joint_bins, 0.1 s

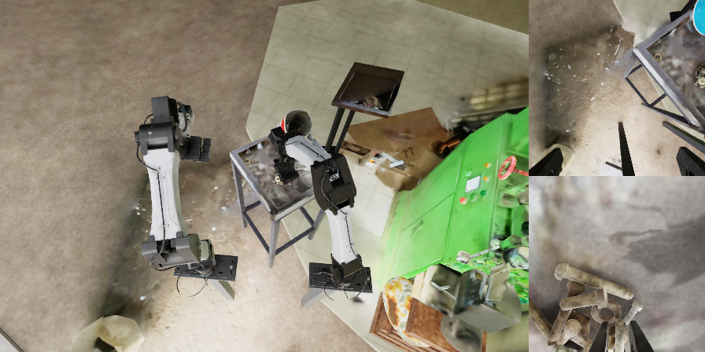R joints 30 125 96 -62 0 96, 350 -24 21, -3 -1 -100, -91 -40 3, 18. L joints 13 76 97 -85 7 12, 268 271 302, 47 -2 -88, -1 -100 1, 95. Camera -191 20 988, 50 3 -87, 8 -100 1

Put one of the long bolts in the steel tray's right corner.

128 128 128 128 128 128 35 128 128 128 128 128 128 255
